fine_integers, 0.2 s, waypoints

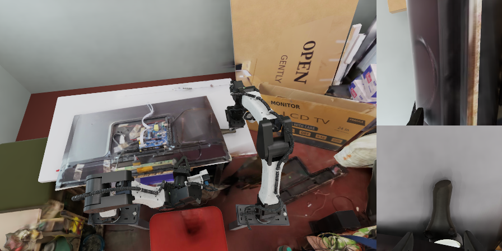R 400 -206 60, -3 15 -99, -99 -14 1, 53. L 204 13 92, 96 -12 -25, -26 -2 -97, 36. Camera -107 -21 985, 48 2 -88, 1 -100 -2
40006,-20567,5996,-22901,20003,1871,5252,20442,1346,9160,-13653,14704,-11838,3595

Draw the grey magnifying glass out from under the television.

40023,-20565,5997,-22909,20011,1875,5182,21154,839,14998,-13603,14419,-11850,17
